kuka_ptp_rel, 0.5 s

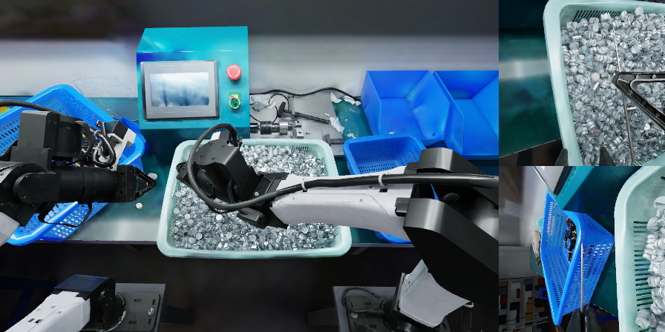R joints 61 106 62 20 6 79, 272 159 198, 53 75 -40, -4 -45 -89, 3. L joints -4 53 47 -54 22 -6, 222 221 213, 45 -41 -80, -16 -91 38, 21. Camera -23 1 663, 54 1 -84, 1 -100 -1

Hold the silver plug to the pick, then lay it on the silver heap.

R: PTP_REL {A1 -5.83, A2 -5.63, A3 0.16, A4 -12.85, A5 -15.37, A6 -18.54}
R: GRIP(0.0)
L: PTP_REL {A1 0.47, A2 -0.91, A3 -6.62, A4 7.98, A5 -15.84, A6 10.91}
L: GRIP(29.7)
